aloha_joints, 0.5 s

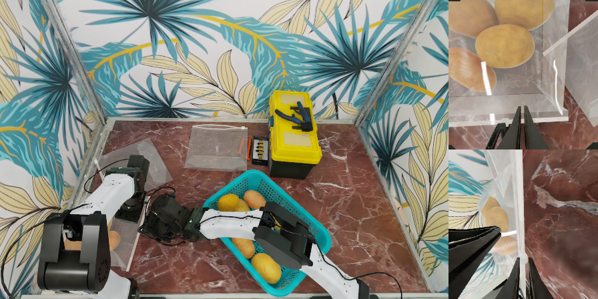R joints 66 141 103 0 -12 80, 217 302 45, 10 80 -59, -8 -59 -81, 11. L joints -1 86 54 -54 -17 -85, 260 344 69, 6 29 -96, 99 -12 2, 4. Camera -118 68 875, 63 -3 -78, -1 -100 3
[-0.025, 1.508, 0.943, -0.935, -0.289, -1.481, 0.04, 1.149, 2.454, 1.796, 0.006, -0.205, 1.404, 0.12]

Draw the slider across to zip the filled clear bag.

[-0.022, 1.511, 0.944, -0.969, -0.264, -1.467, 0.00, 1.003, 2.542, 2.006, -0.149, -0.310, 1.305, 0.05]
